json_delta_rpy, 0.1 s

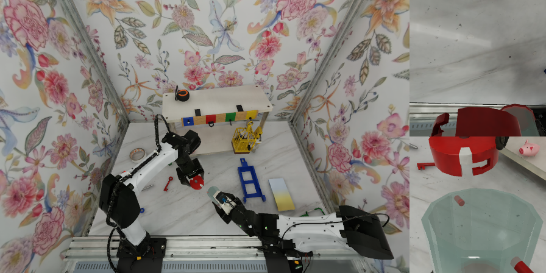R 163 -22 126, 71 59 -39, 69 -69 21, 52. L 227 77 169, -18 -32 -93, 38 -89 24, 61. Camera -110 31 878, 64 1 -77, 0 -100 -1

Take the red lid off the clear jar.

{"right": {"grip": 0.12}, "left": {"position": {"x": 2.0, "y": 5.7, "z": -14.7}, "rotation": {"roll": 2.0, "pitch": 0.7, "yaw": -3.7}, "grip": 0.22}}
